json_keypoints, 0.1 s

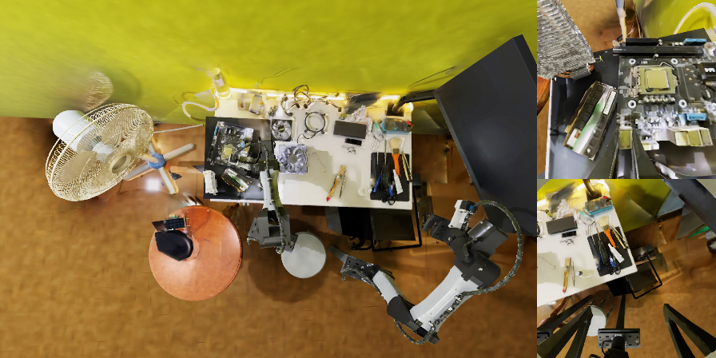R 281 -264 925, 46 1 -89, 2 -100 -1, 93. L 235 452 693, -12 63 -77, 99 15 -3, 15. Camera 124 300 1834, 8 3 -100, 37 -93 1
{"right": {"points": [225.8, -265.7, 1031.5, 279.8, -207.3, 925.2, 281.5, -320.5, 924.2]}, "left": {"points": [249.0, 376.6, 785.0, 252.0, 454.7, 692.2, 217.1, 449.5, 693.4]}}

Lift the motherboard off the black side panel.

{"left": {"points": [251.9, 378.9, 790.3, 247.2, 460.3, 701.6, 227.5, 457.0, 701.9]}}
